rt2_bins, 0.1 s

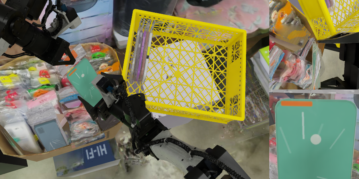R 308 -27 139, 65 72 -24, 74 -67 0, 94. L 356 27 225, -7 -59 -81, -54 -65 53, 1. Camera 51 -79 928, 30 -8 -95, -3 -100 8

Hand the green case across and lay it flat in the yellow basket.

0 130 129 127 128 128 128 0 128 128 128 128 128 128 255
